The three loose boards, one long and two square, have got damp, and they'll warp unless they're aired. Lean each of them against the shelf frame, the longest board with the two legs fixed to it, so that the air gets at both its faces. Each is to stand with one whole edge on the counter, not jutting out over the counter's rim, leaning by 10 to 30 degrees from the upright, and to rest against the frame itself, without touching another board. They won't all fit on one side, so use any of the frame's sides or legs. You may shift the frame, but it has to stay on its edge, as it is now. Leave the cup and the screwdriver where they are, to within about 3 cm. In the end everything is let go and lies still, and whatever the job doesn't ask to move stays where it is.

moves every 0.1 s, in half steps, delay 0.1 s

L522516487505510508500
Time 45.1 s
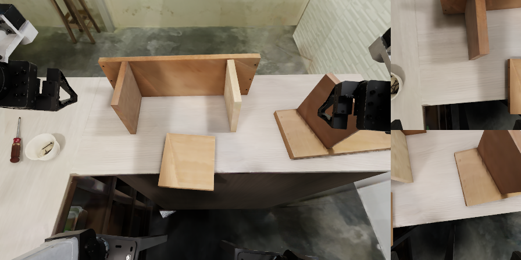C561 R569573293505588548599500488095 L431571303502589546600501494095

L545530476509520516500
L548528473511522517500
L548518475518522520500
L544522480521520523500
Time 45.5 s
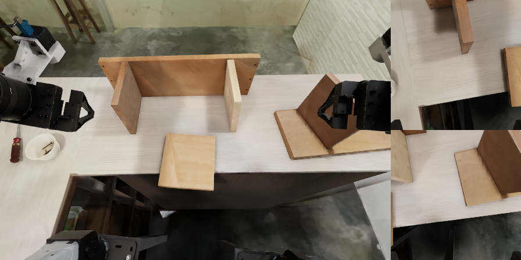C561 R569573293505588548599500488095 L438576299503588547598507482095

L539524482518516520500
L540524483518518520500
L542524485522516521500
L539522487518514520500
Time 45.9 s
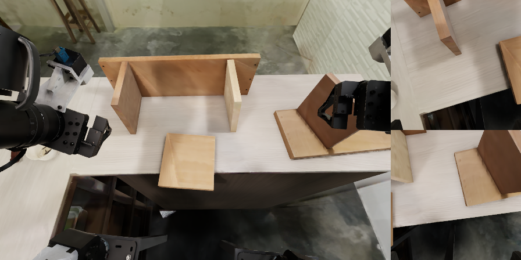C561 R569573293505588548599500488095 L445581294501586552594517471095

L540522483518514520500
L540522485522514521500
L533522485519512518500
L536524483521512518500
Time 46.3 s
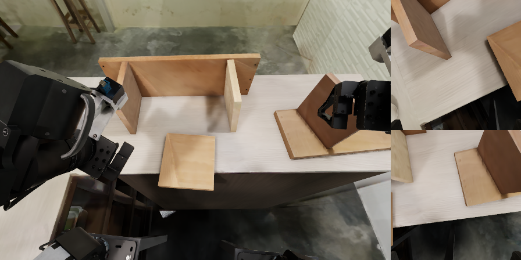C561 R569573293505588548599500488095 L456588289501582558584531455095

L538524484523512519500
L535522485519512518500
L535524485521512518500
L537524486525512520500
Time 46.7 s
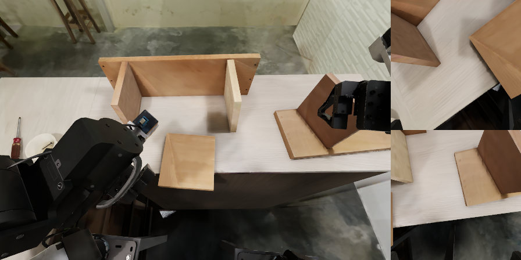C561 R569573293505588548599500488095 L465594284501578563573542447095

L533524486520510516500
R518506515500492500500 L535526487521512518500
R536512528500486500500 L538530489523514519500
R534512530500486500500 L529524490520512516500
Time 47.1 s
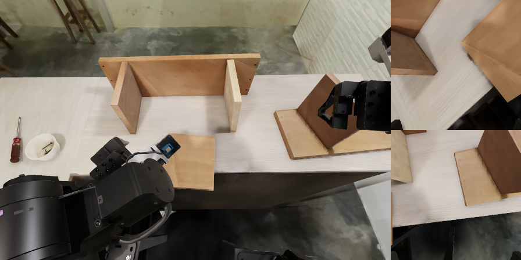C561 R569573293505588548599500489095 L471598281502573568564551443095

R537508539504480500493 L532526488522516516500
R537498545509474499493 L536528490523518519500
R546498553509470499492 L545538482525528524500
R551502557508470501500 L547544481526530527500
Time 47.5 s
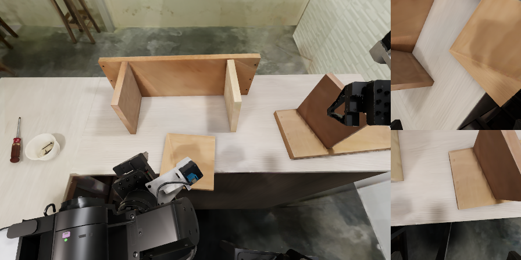C561 R577578298502590545600500495087 L479606276504568574547564439095

R547506558508466501494 L543548486526532527494
R546506555508466501500 L545548489528532527494
R543502552508466501494 L538558495527532525500
R540502547508468501500 L533566497525532524500
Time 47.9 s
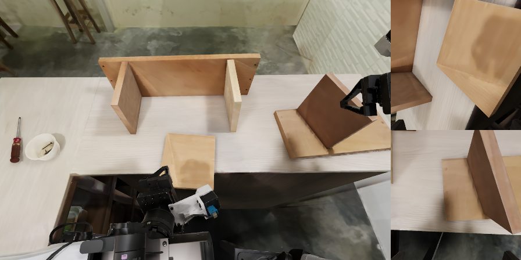C561 R587581306497590544600500507080 L486616272508562578525575438089

R525502535506474502500 L525552501522526516500
R521504529505476504500 L524554505519522513500
R523504530503476503500 L521558508518520509500
R524504528502478505500 L514560509517518511500
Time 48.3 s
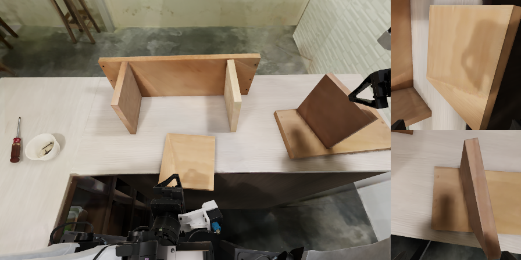C561 R593582312493589545599499517077 L489627271512558581509580441089

R528512529500476504492 L516558521516518508500
R526516529500476506492 L525548531516516504500
R516512521500480506500 L525532531513512500500
R509520516497484508500 L527510538510508497500
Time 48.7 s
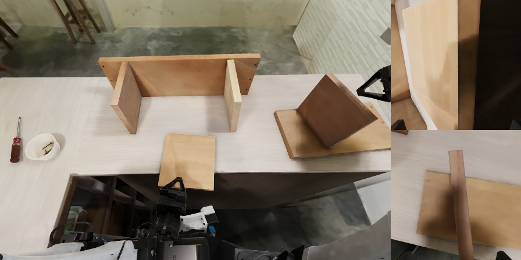C561 R600584318490589545597497526070 L488639273515555582496583445089

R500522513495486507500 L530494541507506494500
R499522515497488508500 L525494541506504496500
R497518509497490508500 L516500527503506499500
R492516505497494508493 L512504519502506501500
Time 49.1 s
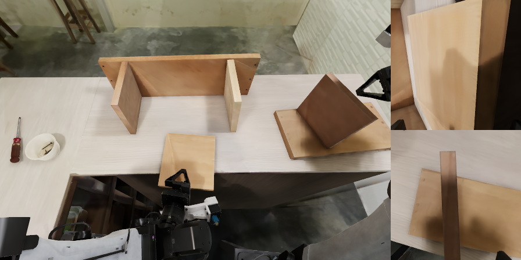C561 R603588321488590542595498532070 L491641280517552584497585448089

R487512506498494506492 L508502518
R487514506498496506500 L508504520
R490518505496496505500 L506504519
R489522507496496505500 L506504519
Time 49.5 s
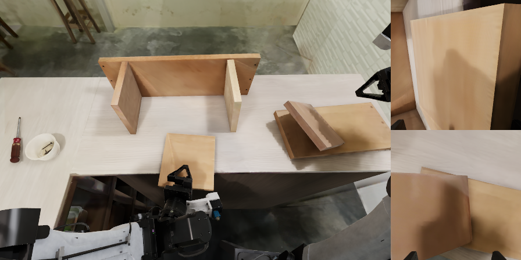C561 R603589321487590542595499532062 L493641283518551584497586449089

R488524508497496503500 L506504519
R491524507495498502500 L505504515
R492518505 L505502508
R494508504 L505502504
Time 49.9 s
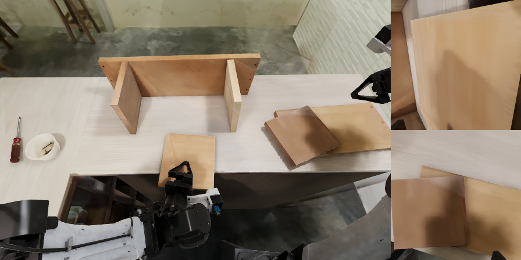C561 R603592322486591540594500533062 L493641285518551584496586449089

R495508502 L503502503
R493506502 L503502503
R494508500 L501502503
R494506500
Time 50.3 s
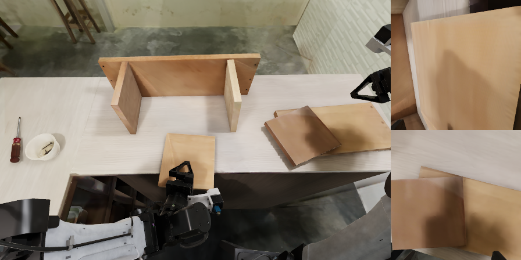C561 R603592322487591540594499534062 L493641285518551584496586449089

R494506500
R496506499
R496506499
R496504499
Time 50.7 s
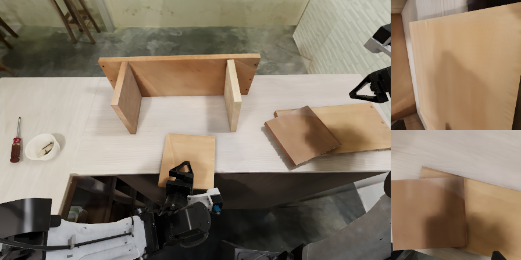C561 R602592322486591540594499534062 L493641285518551584495586449089

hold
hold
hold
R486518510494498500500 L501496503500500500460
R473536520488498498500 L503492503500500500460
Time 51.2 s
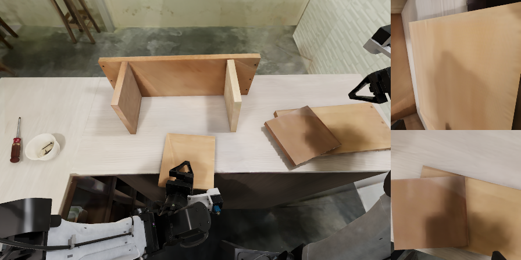C561 R602593322486591539594500534062 L493642286518551584495586448079

R466552530483498494507 L503486503500500500460
R469560533482500491507 L502478505500500500460
R477558534483502487508 L503458510503500499460
R483554534484502486500 L498458506497504503467
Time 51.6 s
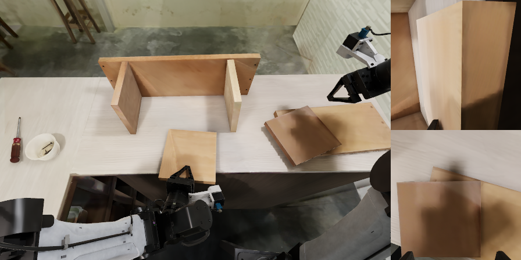C561 R595599326484594531593503537069 L494639287518549585497587450033

R485554535484504486506 L490456503491504507471
R483554534482504485500 L486454503488504508474
R482550536484502486506 L487456501488504510478
R484542537487502484500 L487454501490504511479
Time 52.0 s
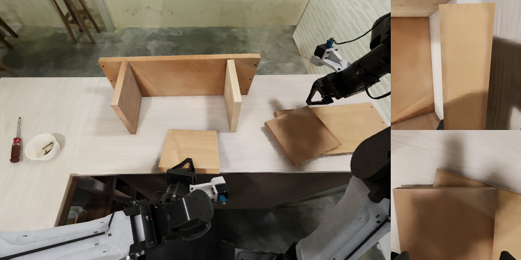C561 R588611331488597519592504538077 L495627290520548586499587451021

R483540534487502484506 L493462502495502509479
R481542534485502484500 L495470502500500504479
R481544529484502486506 L497478501
R482544525483502487500 L499478504
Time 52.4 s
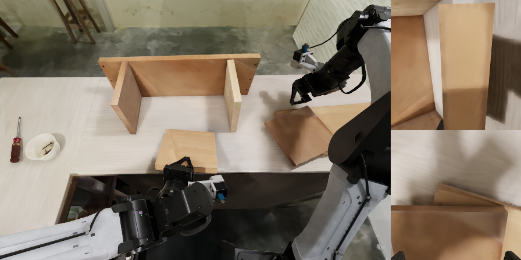C561 R583620338493599512592502539084 L494625290518553583494584447021

R493528512487504489500 L499478504
R500524506491504490500 L499478504
R504522500493504491500 L500480504
R505522504495502492500 L502482505504498495490
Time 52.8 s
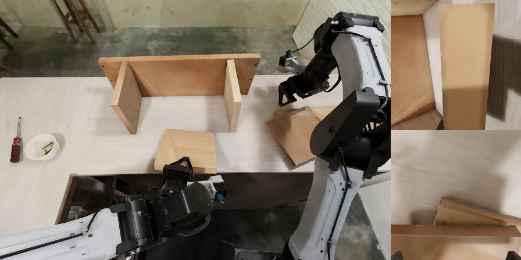C561 R579626341496600505592502539087 L494624289518554582493584447021

R505522504496502494500 L504482506504498495490
R504524506 L506484507504498495490
R509518505 L504488506504498495490
R509518505 L502492505
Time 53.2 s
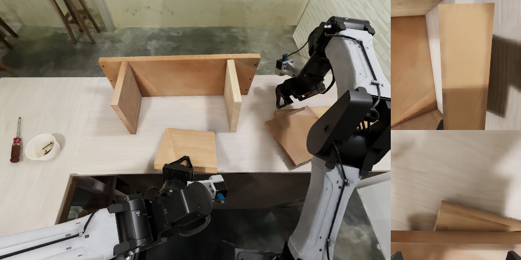C561 R578630341497600502592502538087 L494623290518553583493585447021

R509518505 L501496503
R508514507504500495500 L501496503
R509512510504500495500
R508506507504500495500
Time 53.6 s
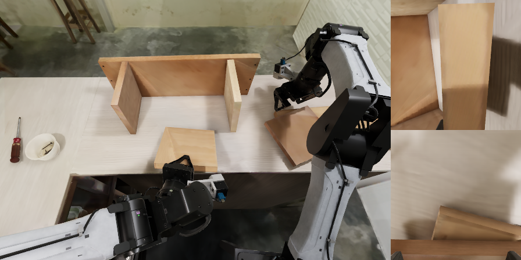C561 R578634341497600501592503538087 L494622290518552583494585448021

R509494510505500493500
R508494507504500495500
R507492505
R507492505
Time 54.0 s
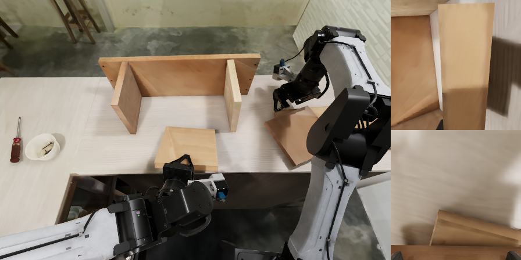C561 R579635341497600502593502538087 L494622290518552584495585448021

R508492503
R508492503
R506492502
R504492501
R502492501
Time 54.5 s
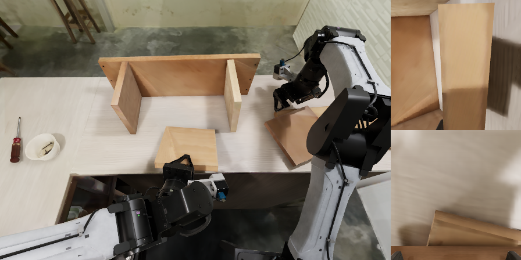C561 R579635341498600502593501538087 L494622290519552584495585448021

R502492501
R500494500
R500494500
R500494500
R500492500
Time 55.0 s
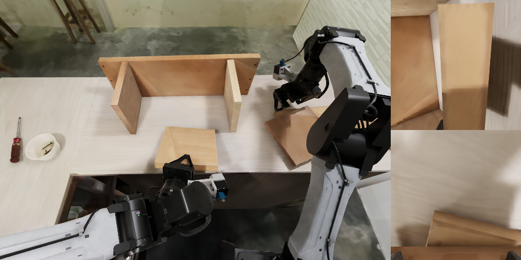C561 R579635342499600502593500538087 L494622290519552584495585448021

R500492500
R500492500
R500492500
R500494500
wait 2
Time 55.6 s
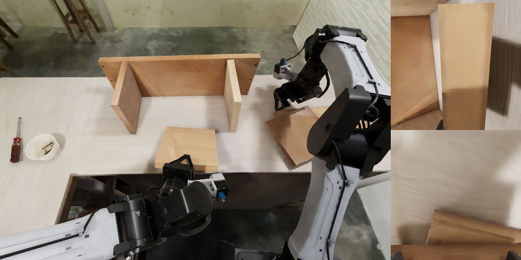C561 R579634342499600503593500538087 L494622290519552584495585448021

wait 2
R500514500 L497474501487494500490
R500528500 L497446503474486501490
R500536500 L497426509465476498490
R501538503 L495426509461468496490
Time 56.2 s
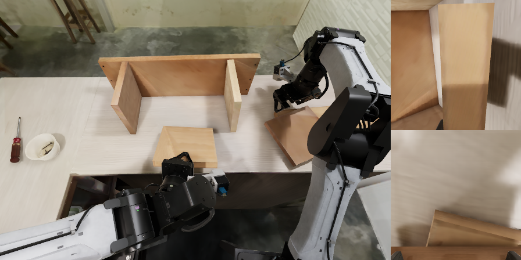C561 R579636341499600502593501538087 L494616292515556582498583444021

R504524508 L479456505457464501490
R504514508 L467488503452462510490
R508504501505500498500 L464506506449460511490
R510500489 L467508509450460507490
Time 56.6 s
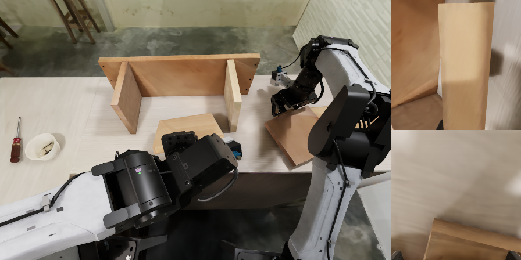C561 R579641340498600501593501538087 L495603297504566575516573434021

R516500480 L472504513452460502490
R518500475 L476504514454460498490
R524502470 L475504516453460494490
R527504467 L477506517454462492490
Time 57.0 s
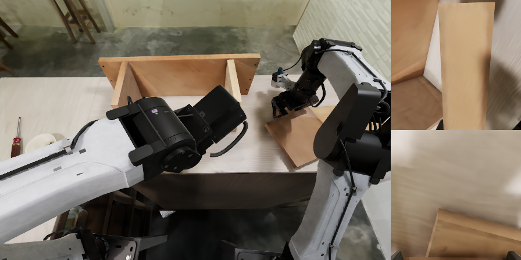C561 R579640338499600502592500539087 L492600303493577563532562428021

R525508467 L472508517455462490490
R525508467 L472508517455462488490
R522508470 L472510519454462485490
R520510473 L472510519455462483490
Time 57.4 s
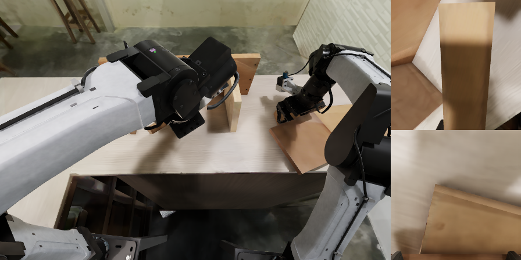C561 R582639332499600503593500538087 L488598313488587547556545430021

R517510483 L470512517456464482490
R512510490 L469514514456464480490
R507496505 L471516510458464476490
R501482515 L472518511458464474490
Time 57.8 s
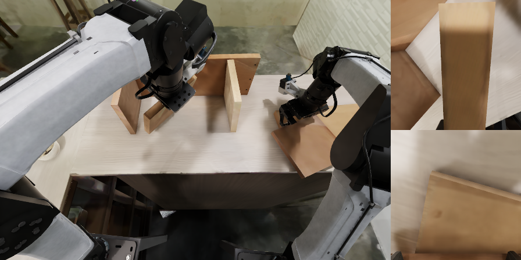C561 R583639330499600503592500538087 L483596322490594534575530440021

R515476529504504501500 L473520509460464470490
R529484538508510503500 L476520508460464468490
R541512532506514507500 L479518505463464467490
R552534528507520511500 L483518505464464463490
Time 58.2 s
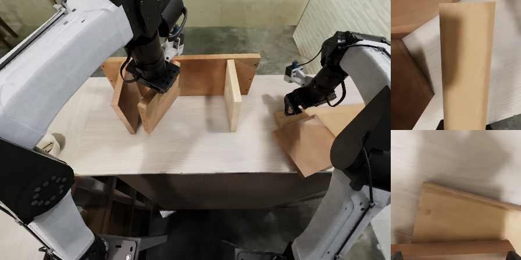C561 R585631335501599510593495538087 L476596329496597524588515454021

R558542528508522514500 L487518501467464462490
R560538535512524513500 L487518500468464460490
R557532547517522513500 L490518498471462462490
R556530550519522511500 L494516500475462463490
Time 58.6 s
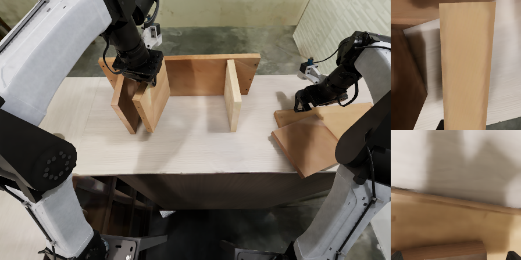C561 R594631338500599515596496528087 L469597335506598518596499474021

R557532553521520512500 L485526499479462471490
R557534549519520513500 L481534499483464477490
R541534539515516512500 L489536494485474484490
R529538536511512510500 L496538488486486486490
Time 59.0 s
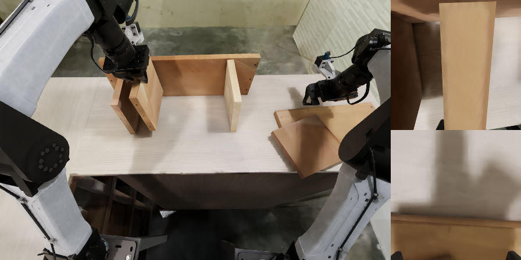C561 R605631345499596526599496516087 L462600339513598516599487498021

R520542533509510510500 L502530488490496486490
R521542535509510510500 L503528486490502486490
R516544527505508508500 L504516482492502486490
R514546524504506508500 L510510484494504487490
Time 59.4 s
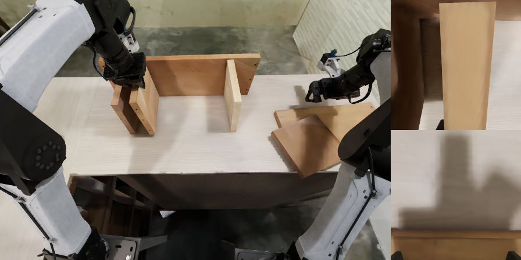C561 R607632349499595531599497512087 L459606340513598515599487504021

R511548523502504507500 L517510483494506487490
R506550524502504505500 L518508481492508486490
R504552518502504507500 L515508482492508486490
R501548513500502506500 L516508480492508488490
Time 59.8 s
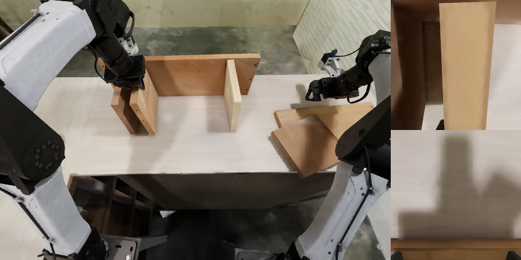C561 R609633351499595532599497511087 L458608341513598516599486505021

R502548511500502506500 L517514476492508488490
R500548511497502508500 L518514475490508488490
R498548510499502508500 L518508475492508488490
R499546508499502508500 L520504473492508488490
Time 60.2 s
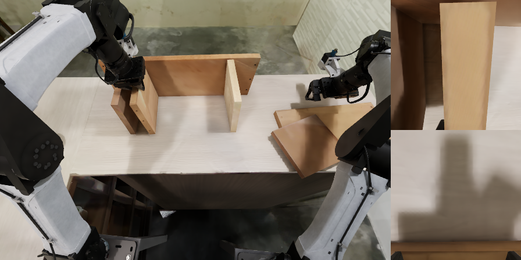C561 R609633351500594533599497510087 L457610342513598516599486505021

R499542508500500506500 L520506475489508490490
R500540504498500506500 L520506475489508490490
R499532502 L520506475489508490490
R500516500 L517506476489506490490
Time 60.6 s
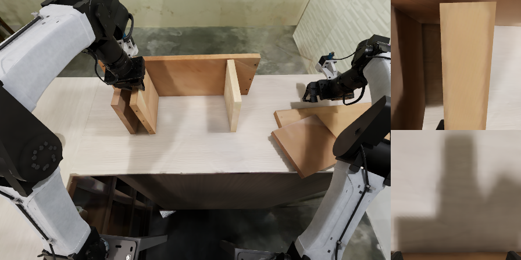C561 R609638352497595532599500510087 L458610341514598517599485504021

L515504478490506492490
R504492501 L509504480491504495490
R503492499 L506504483492502497490
R503492499 L502504488
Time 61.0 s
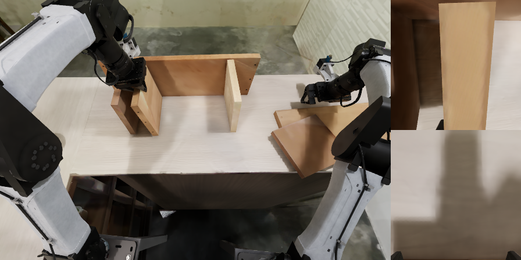C561 R609640353496595532600501510087 L459610340518597515598482502021

R501494498 L502504490
R500492500 L501504492
R500492500 L500504494
R500492500 L500504496
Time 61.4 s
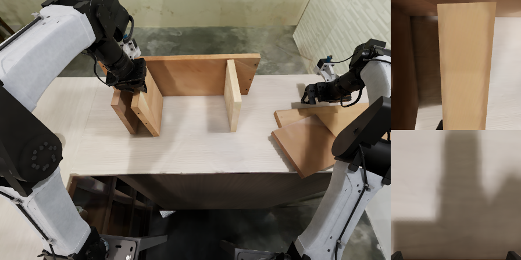C561 R609640352496595532600501510087 L460610339519597513598481502020

R500492500 L499502497
R500492500
R500492500
R500492500
R500492500
R500494500
R502492501
R502492501
R502494501
R501492503
R501494503
R502506501
R500522500
R500534500
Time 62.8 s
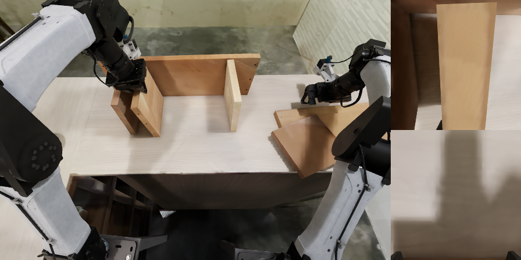C561 R609641352496595532600501510087 L460610339519597513598481502020

R501542503498500499500
R501534496
R501532485498500499500
R498538478495500502500
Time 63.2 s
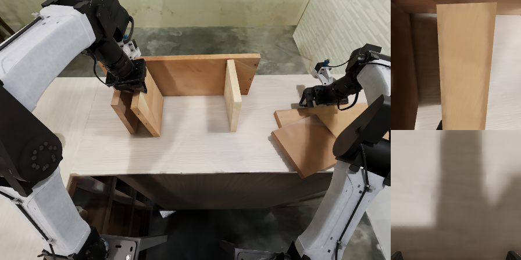C561 R608644352496595532599501510087 L460610339519597513598481502020

R498530478493500502500
R495536466486502503500
R495540456481502506500
R496542437473506505500
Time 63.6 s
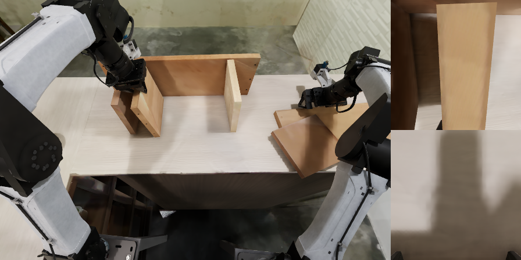C561 R608645352497594534599500510087 L460610339519597513598481502020

R496544418466508507500
R500546402459510506500
R500550389455512507500
R504554378453516506500
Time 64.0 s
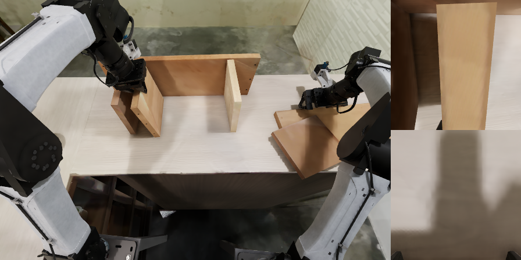C561 R608644350497594533599500510087 L460610339519597513598481502020

R506556368450518507500
R510558367450520507500
R511558372453520506500
R506560385455518507500
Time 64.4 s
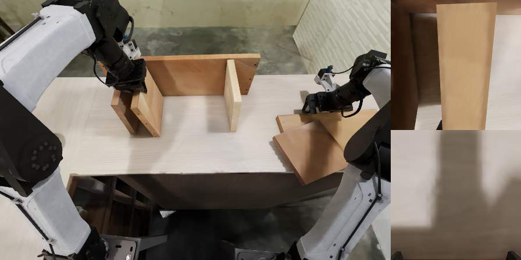C561 R610644343498596528600500507087 L460610339519597513598481502020

R507556389457516506500
R506554396460516504500
R506552398462514505500
R505552404462514505500
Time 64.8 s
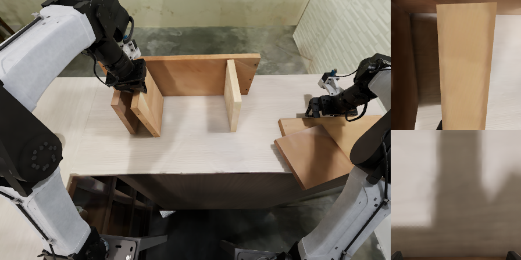C561 R611643339500597526600499503087 L460610339519597513598481502020

R504552408464512506500
R504552408464510504500
R505550404466510505500
R506548402465510502500
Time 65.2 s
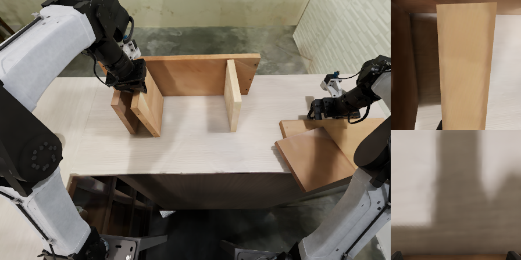C561 R612643337501597525600499502087 L460610339519597513598481502020

R506550408466510505500
R503552418466508505500
R500554423466506505500
R500554425466506505500
